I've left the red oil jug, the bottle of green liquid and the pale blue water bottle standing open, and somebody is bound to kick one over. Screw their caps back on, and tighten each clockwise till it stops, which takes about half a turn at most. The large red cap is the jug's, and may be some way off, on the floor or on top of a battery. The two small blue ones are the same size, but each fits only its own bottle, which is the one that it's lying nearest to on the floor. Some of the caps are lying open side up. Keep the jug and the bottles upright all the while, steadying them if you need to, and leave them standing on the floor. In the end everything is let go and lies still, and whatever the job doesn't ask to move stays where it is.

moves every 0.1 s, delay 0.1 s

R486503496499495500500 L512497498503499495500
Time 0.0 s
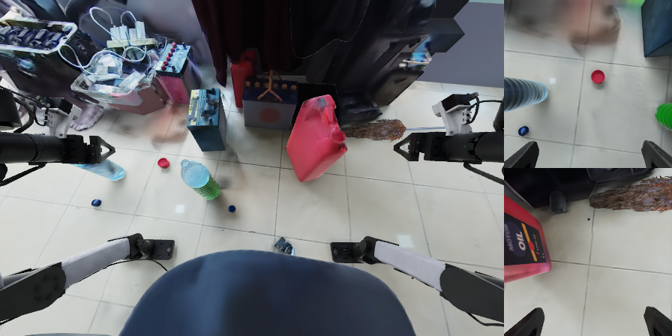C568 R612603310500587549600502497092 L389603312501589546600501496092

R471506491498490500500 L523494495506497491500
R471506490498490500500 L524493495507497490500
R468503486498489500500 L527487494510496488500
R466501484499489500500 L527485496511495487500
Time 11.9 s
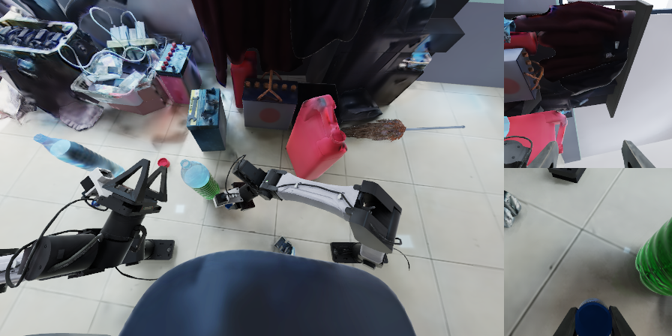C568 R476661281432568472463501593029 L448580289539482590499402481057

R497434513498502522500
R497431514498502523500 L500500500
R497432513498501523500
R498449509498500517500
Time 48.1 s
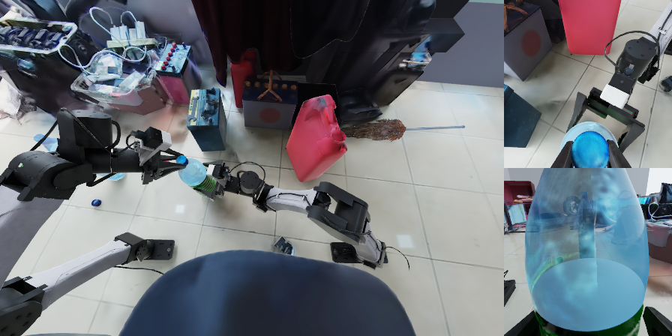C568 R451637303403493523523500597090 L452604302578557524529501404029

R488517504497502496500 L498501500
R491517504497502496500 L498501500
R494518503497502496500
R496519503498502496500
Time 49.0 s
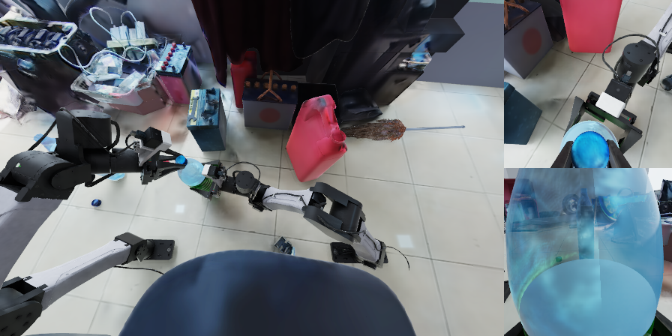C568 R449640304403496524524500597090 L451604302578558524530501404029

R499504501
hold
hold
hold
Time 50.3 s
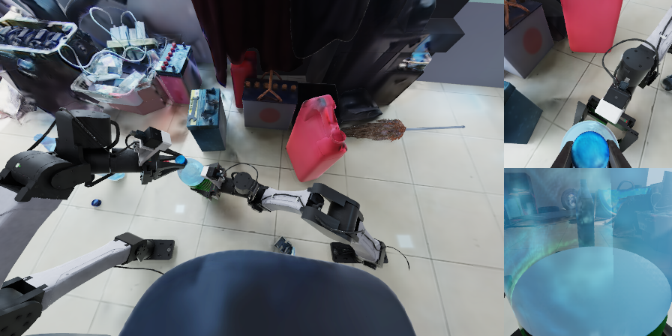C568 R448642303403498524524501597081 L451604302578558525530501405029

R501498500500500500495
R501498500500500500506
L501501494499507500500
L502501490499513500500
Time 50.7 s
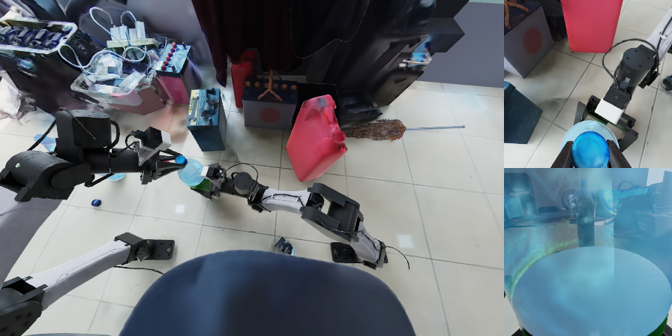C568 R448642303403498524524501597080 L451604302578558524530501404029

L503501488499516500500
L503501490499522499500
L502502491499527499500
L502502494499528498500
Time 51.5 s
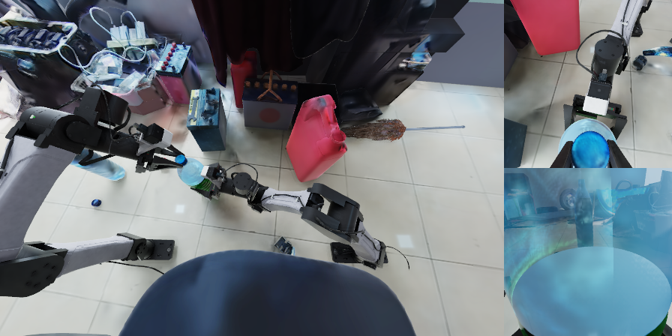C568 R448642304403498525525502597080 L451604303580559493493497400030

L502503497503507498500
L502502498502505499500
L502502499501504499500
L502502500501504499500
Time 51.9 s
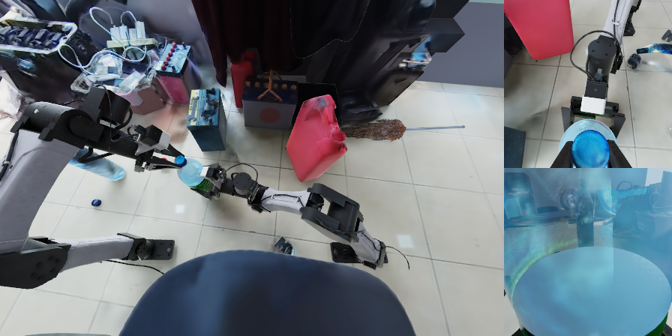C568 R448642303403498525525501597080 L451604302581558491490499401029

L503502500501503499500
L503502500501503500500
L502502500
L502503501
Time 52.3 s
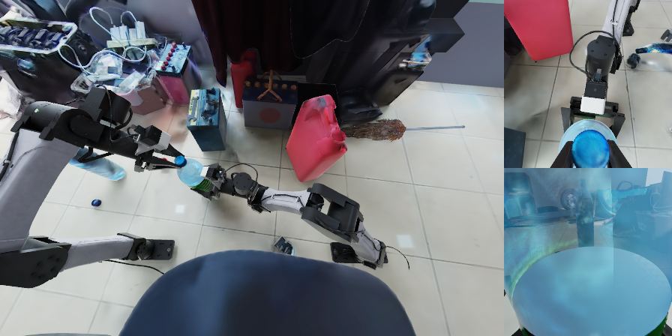C568 R448642303403498525525501597080 L451604302581558490489499401029

L502503501
L502503501
L502503501
L501501500
L501499500
L501499500501502500536
L501499500501502500536
L503496503503502498522
L507492509508502495500
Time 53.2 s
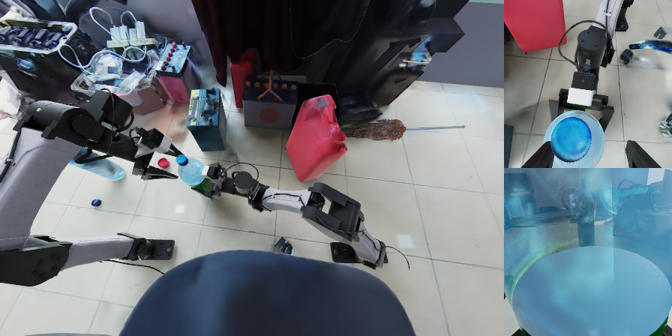C568 R448642304403499524523502597080 L449606299578561486489492401065

L508491510508502494500
L508491511509502494500
L507491511509502494500
L507491516509495494500
L507490520508488495500
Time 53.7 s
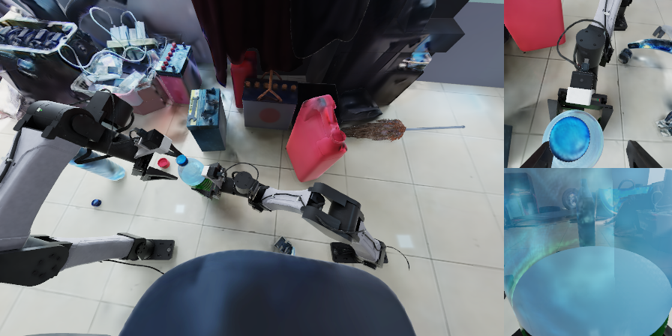C568 R448642303403499523523502597080 L449606299578561487489493401065

L506491517506488495500
L504488513506485496500
L503488512507482497500
L503490509507478498500
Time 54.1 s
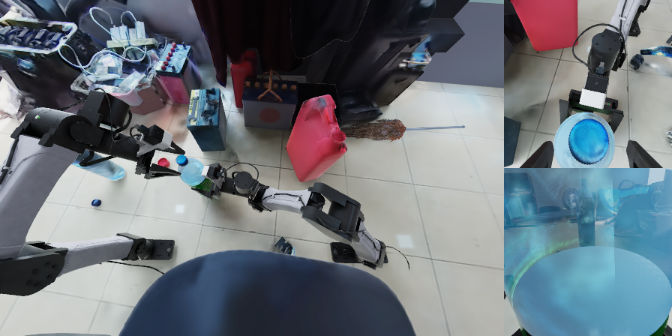C568 R448642303403499523523502597080 L450606302580560497502493400065

L502489509507476498500
L502489509507477498495
L502489511507478498495
L502491510507479498492
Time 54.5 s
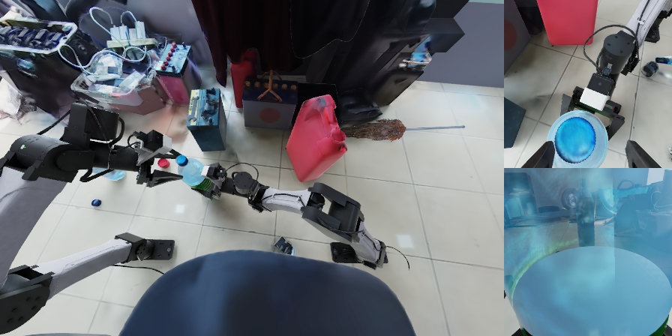C568 R448642303403499524524501597080 L450607299578562512520494402061

L502490511507484498495
L501490511506489497500
L501490510505493497500
L501490510506495497500
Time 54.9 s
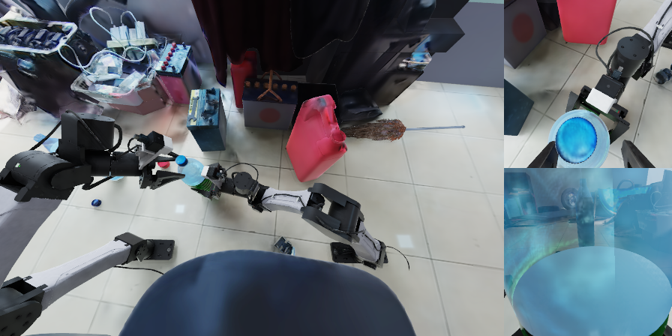C568 R448642303403499524524501597080 L450607299575562521531495405057

L501489509507496497500
L502489509507497497500
L502489508507498497500
L502490507507499497500
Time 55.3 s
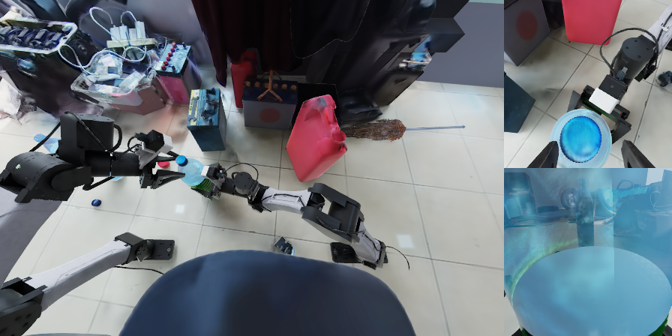C568 R448642304403499524524501597080 L450606300575562523533495406057

L502492506505500498500
L501495504503500499500
L501498503
L501499502
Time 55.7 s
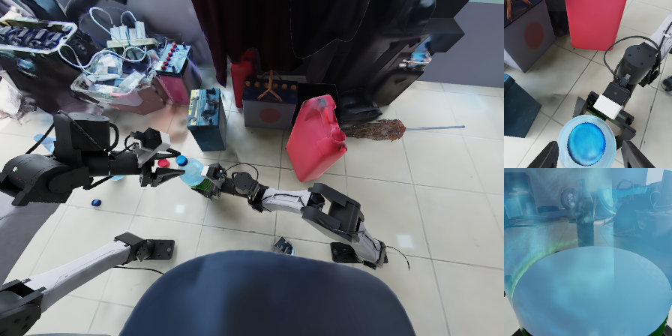C568 R448642304403499525524501597080 L450605302576559526534499406057

hold
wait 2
L503500502
L505500503
L505500504500500500495
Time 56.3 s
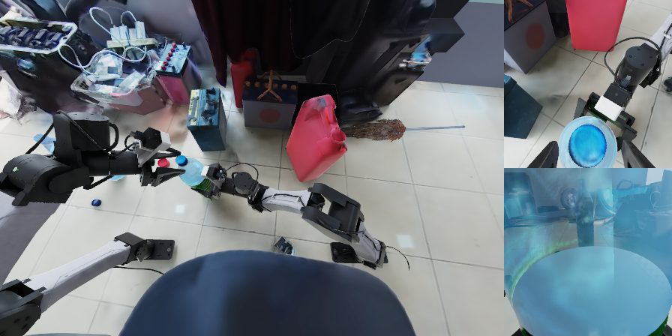C568 R448642304403499525525501597080 L451605302576559526533499406057

L503499504500500500495
L501498503501499500493
L501498503500499500493
L501498502500500500493
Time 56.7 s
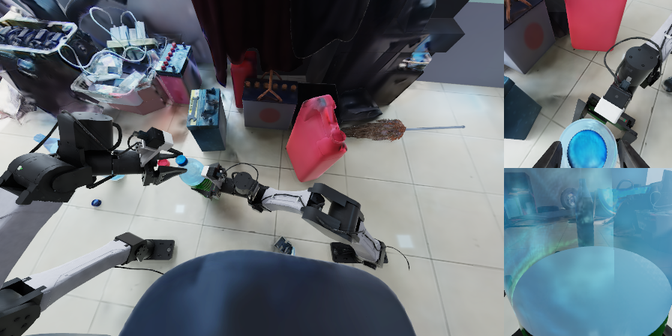C568 R448642304403499525525501597080 L452605302576559526533499406047

L500498502500500500493
L500498502501500500493
L500497501501500500493
L500497501501500500493
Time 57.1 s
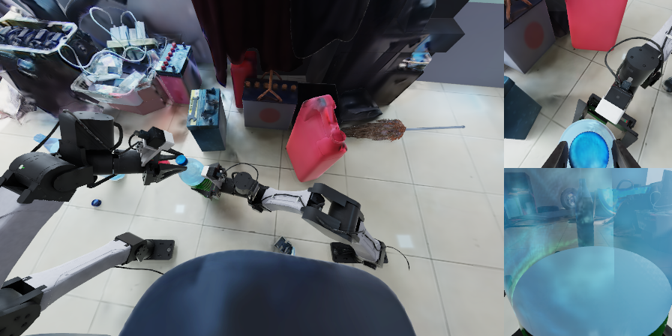C568 R448642304403499525525501597080 L452605302576560526534499406037

L500498501501500500493
L500499500500500500493
L500501500500500500493
L500501499500500500493
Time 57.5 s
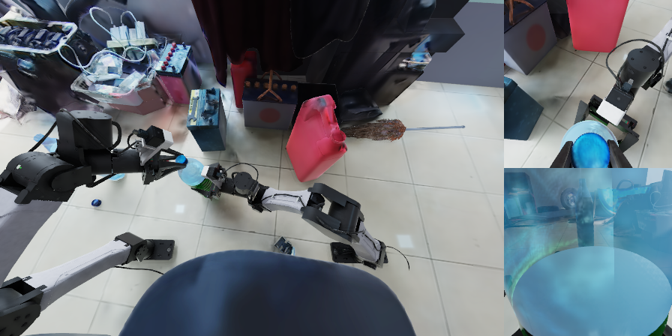C568 R448642304403499525525501597080 L452604303576559527534500406030

L500501499500500500495
L500501499500500500495
L501502494500507500506
L502503490499513500500
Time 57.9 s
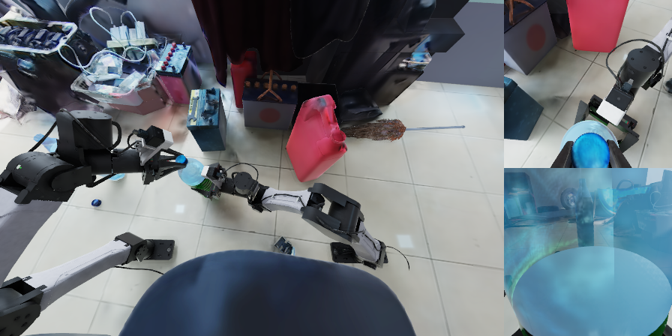C568 R448642304403499525525501597080 L452604303576559527534500406029

L503503489499513500500
L503503487499519499500
L502504484499524499500
L502504486499528499500
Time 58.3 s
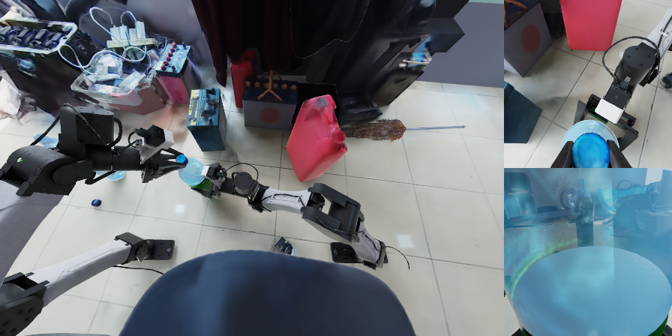C568 R448642304403499525525502597080 L452604303577560519524500403029

L501504488499530498500
L501504490499528498500
L500504492499526497500
R499500498 L500504492500523497500
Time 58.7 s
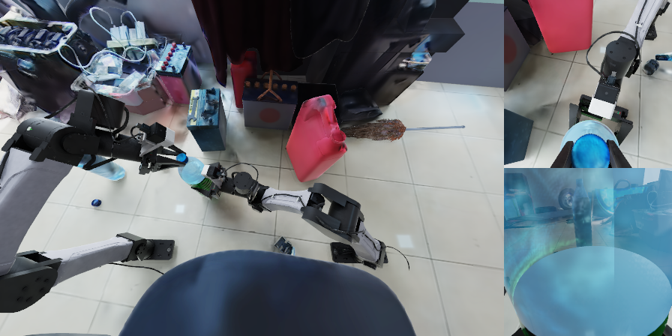C568 R449642305404499527527502596080 L452604304580560499500499400029

R499500497 L499504491500517497500
R499500496 L499504489500512498500
R499500496 L499504489499509498500
R499500496 L500504491499507499500
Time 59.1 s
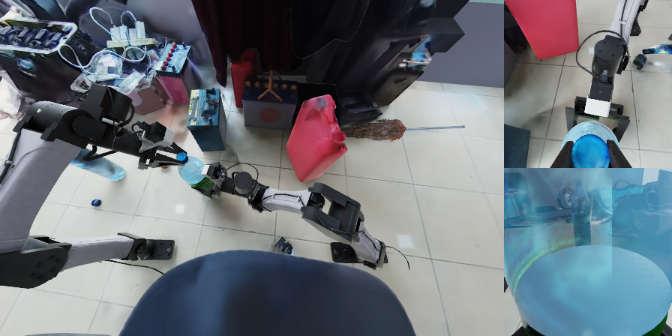C568 R449642305404499526526501596080 L452604304580560493492500400029

R499500497 L500503493498505498500
R499500497 L500504493498505498500
R499500497 L500503494498504499500
R499499498 L501503495498503499500
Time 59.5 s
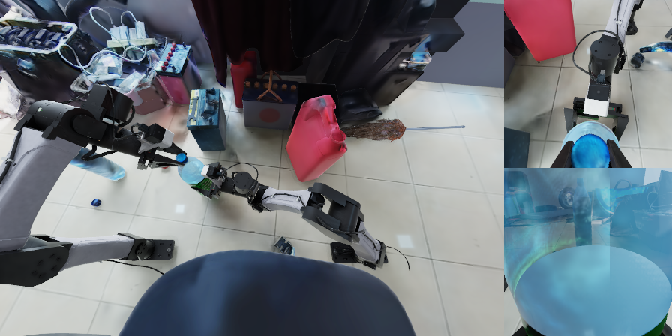C568 R449642304403499526526501597080 L452604303581558491488501401029

L500503496
L500503497
L500503498
L500503498
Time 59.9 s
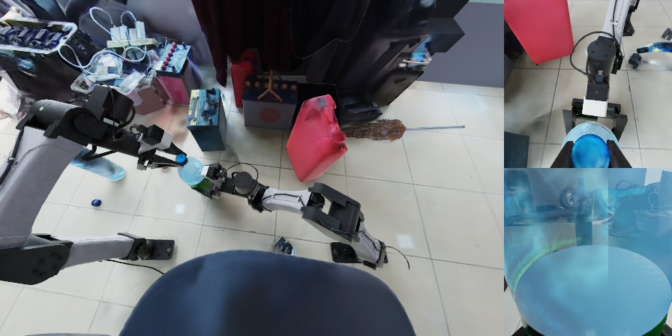C568 R448642304403499525525500597080 L452604303581558490487501401029

L500503498
L500503498
L500503498
L500503498
L500503498
L500503499
L500503499
L499503499
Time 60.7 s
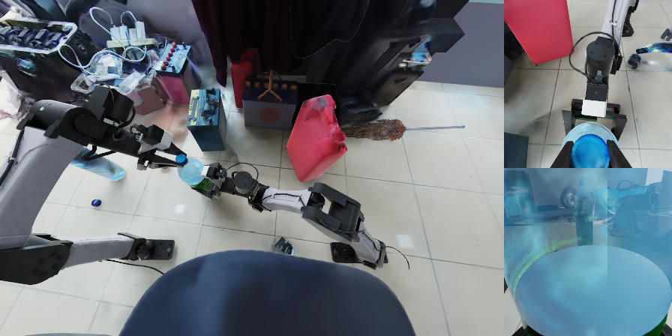C568 R448642304403499525525500597080 L452604303581557490487501401029

L500500499
L500498499
R500500501499501501514 L500498499498499501527
R500500501500501501513 L500498499498500501527
R501501502500502500508 L500497501500499501516
R503510504500503497500 L498494503
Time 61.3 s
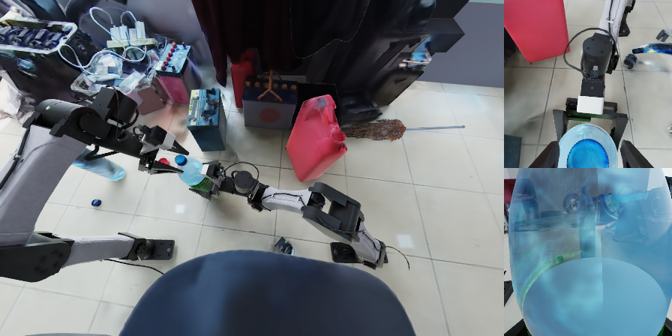C568 R448638304403494523523501597092 L453606302580558486486496401055

R503515504500503495500 L498492503504498500500
R503516504500503495500 L498492503504498500500
R516513499500503495500 L496485501503498497500
R529511495499502496500 L494478500503498495500
R541509492500502497500 L492474501503499492500
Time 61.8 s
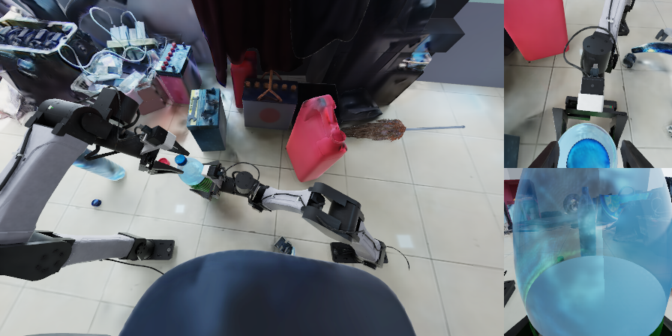C568 R451644302403500524524503597092 L452605302580558486486496401055

R543493492502501501500 L490473503502499490500
R536475495498499509500 L482479502504496494500
R529465497491496515500 L476487502505493500500
R521464499485494518500 L470500501506491506500
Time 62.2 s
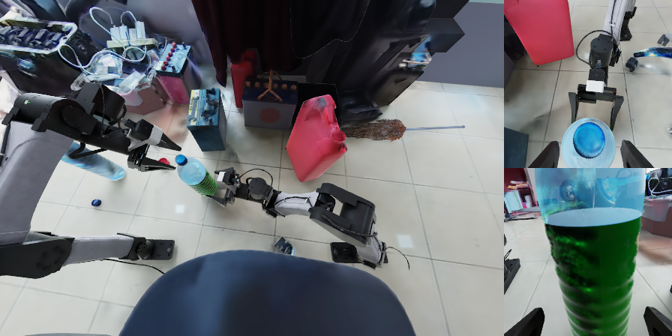C568 R462647300403501524524507597092 L447601304583556491490499400055

R518466500481492518500 L466508499508490510500
R515467503480491517500 L464518500507492513500
R513468504480491516500 L463527504505493515500
R510473503484492513500 L470525507504495513500
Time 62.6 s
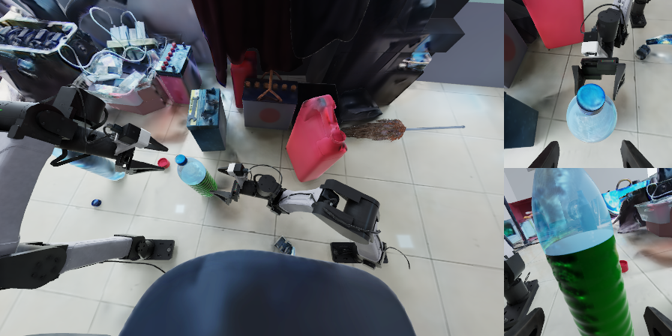C568 R466641302403491521517529594092 L437604304577564502499503400055

R507474504484493512500 L470528509503496513500
R504474506484493512500 L469528512504496513500
R503474508485493512500 L468528514505497512500
R501471513485493513495 L467530518504497513505
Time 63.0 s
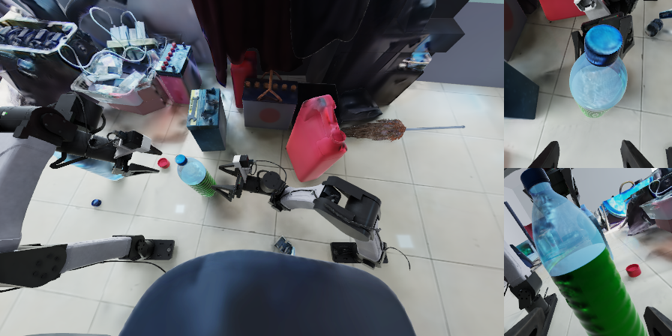C568 R467636304403484518509546589092 L429613305569573504503502400055

R500472516483493513495 L466531521504498515505
R499479514485494510495 L471528520503498513500
R497484516483494509493 L470531521502498514500
R495487518481493508494 L468532523501498515500
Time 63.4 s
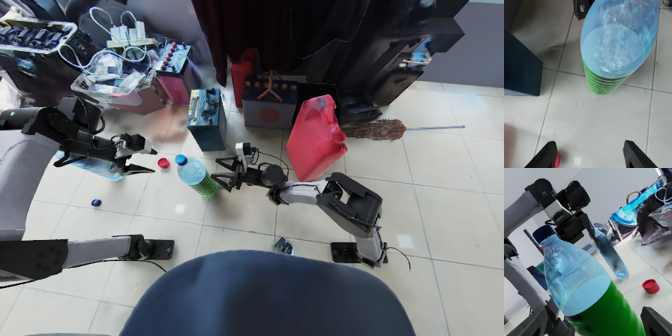C568 R467626308405473517498558582083 L421621309559580506505504400060

R495490518483494507500 L470529522501499514500
R495488520482494508500 L469530524501499515500
R493487522481494508500 L467530525501499516500
R493490520483494507500 L470526523501499515500
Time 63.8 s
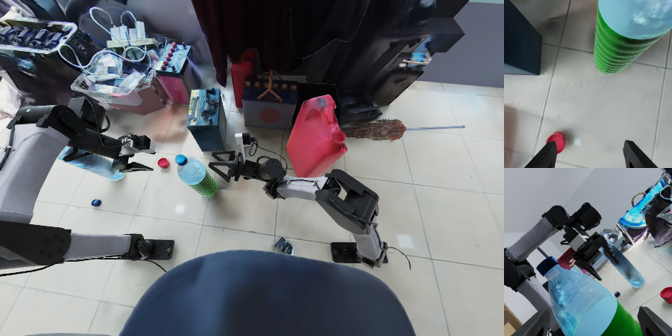C568 R465618314408465517486570570081 L413631315547588503504501400060

R493489522482494507495 L468527525501499516500
R492490525480494507495 L466527528502500517500
R492494523482495505495 L469522527503500515500
R492495524480495505500 L468523530503500516500
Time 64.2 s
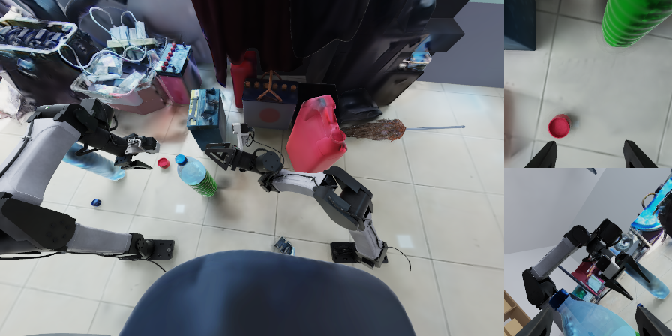C568 R463611319411457516475575561075 L407639320536593500504499400060

R491497525478495505500 L467524531503500518500
R491501525479496504500 L470521529503500516500
R492502526478497504500 L471524528502500517500
R493504526478498503500 L474523527502501517500
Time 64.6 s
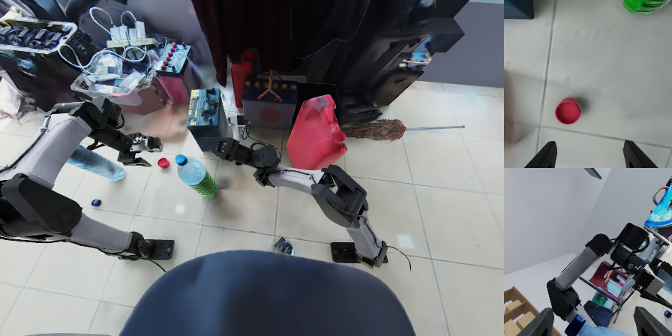C568 R462605322414452516464581547074 L401646325524597498503497400060

R494504526479499504500 L476522526503501516500
R495507523483500502500 L481516521503501513500
R496510521485501501500 L486514518503501511500
R496512519486501500500 L489513515503501510500
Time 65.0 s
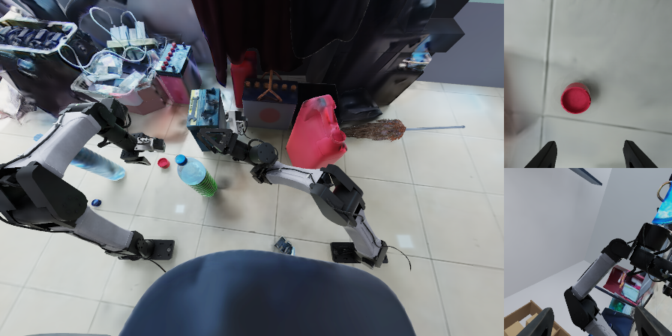C568 R461602325416449519458584535074 L396652329513599497502497400060

R495511518487501501500 L490515514502501509500
R495511517488501501500 L491515512502500508500
R495512516489501500500 L492516509501499508500
R495512514490502499500 L492516507500499507500
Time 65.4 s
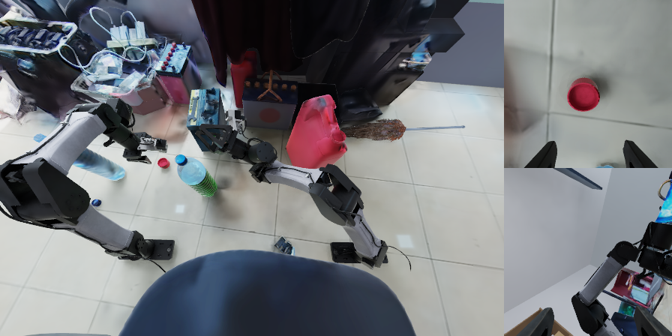C568 R461601326417448522454584528074 L395655332507600499500499400060

R495511514490502499500 L493516506500499507500
R495511513490502500500 L493516506500499507500
R495510513491501500500 L493515505500499506500
R495512512493502499500 L494512505500498505500
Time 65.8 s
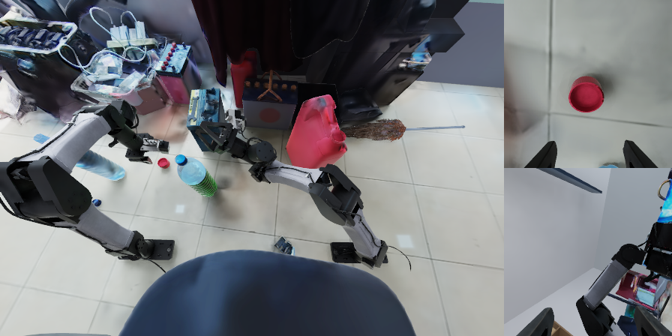C568 R461600328419447524452585523074 L395658333503600499499499400060

R495514511494502498500 L494510504500498504500
R495515510495502497500 L495508503500498503500
R495515510495502497500 L495507502500498503500
R495513509496502497500 L495507502499498503500
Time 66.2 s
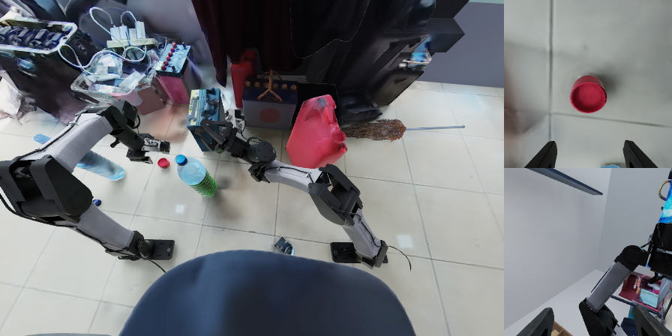C568 R460601329419448526452585521074 L394658333502600499499499400060

R496509506497501498500 L495507502499498503500
R498503503 L496506502
L497504502
R501497499 L499501501
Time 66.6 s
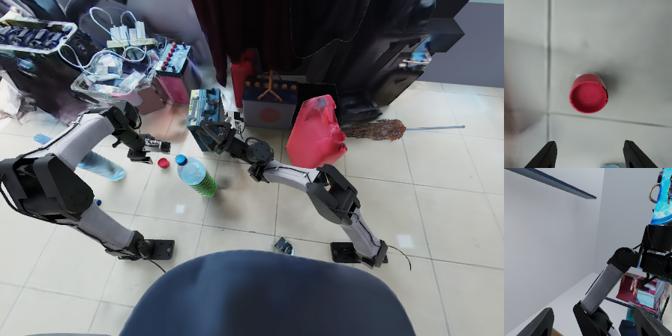C568 R459604331418451529454587519074 L393660334500600498500498400060

R501498499
R501498499
R501498499
R501498498
R500498498
R501498499
R501498499
R501498499
R500498499 L504514503
R500498499 L508526506
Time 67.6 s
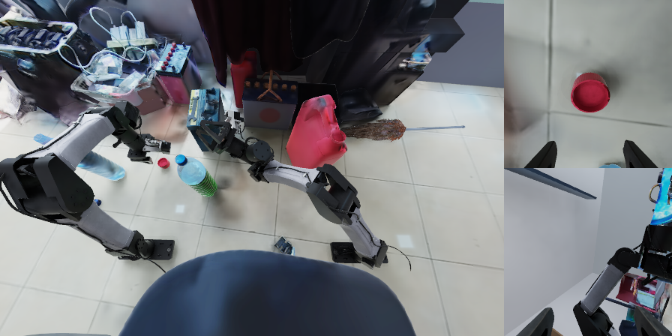C568 R459604331418451529454587519074 L393661334499600498501498400060

R501498499 L508526506
R501498499 L506525506
R501498499 L503519506503499500500
R500498499 L501514506504499500500
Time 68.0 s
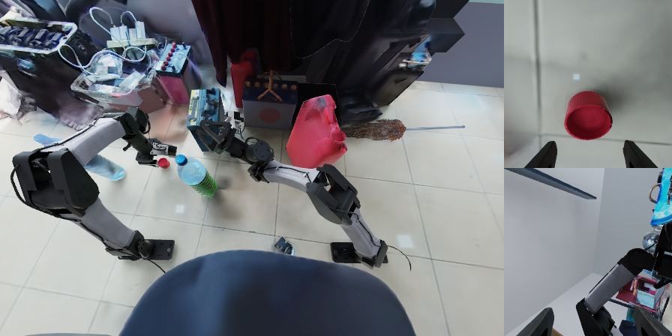C568 R459604331418451529454587519074 L396670333499600496500496400060

R500498499 L501514504503499500500
R501498499 L500513504
L500512503
L500508503
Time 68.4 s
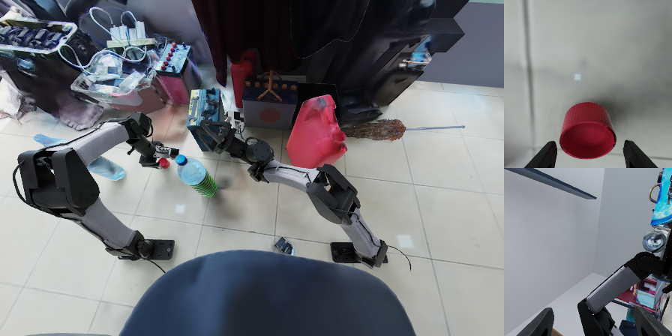C568 R459604331418451529454587519074 L396674333499600497501497400060

L500507503
L500507502
L500508501
L500509501
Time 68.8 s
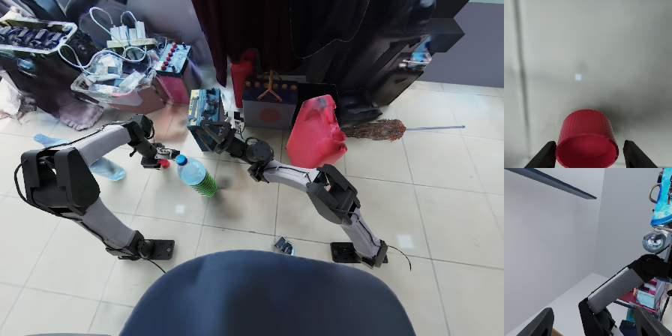C568 R459604331418451529454587519074 L396677332499600497501497400060

L500508502
L500505503
L500503503
L500501503
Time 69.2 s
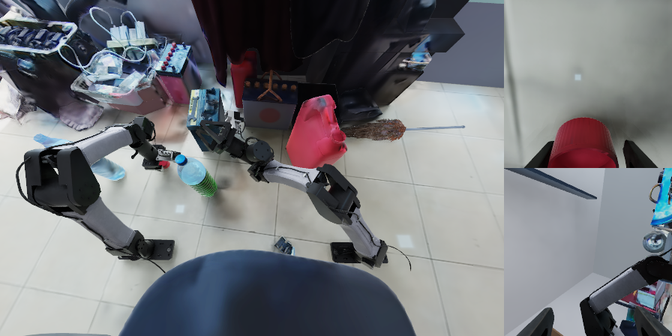C568 R459604331418450529454587519074 L396679332499600498501498400060

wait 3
L500499501
L500498502
L500498502500500500495
L500498502500500500495
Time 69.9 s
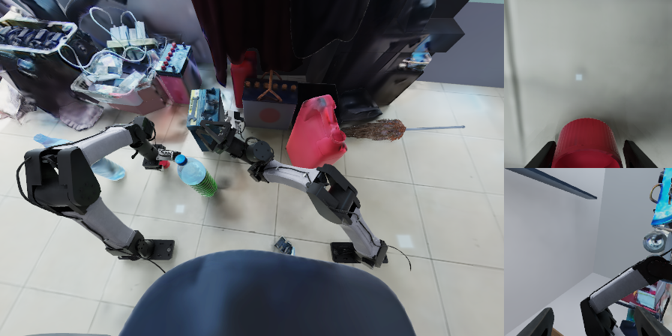C568 R459603331418450529454587519074 L396679333499600498501498400058

L500498502500500500490
L500497502501500500490
L500497502501500500490
L500497502501500500490
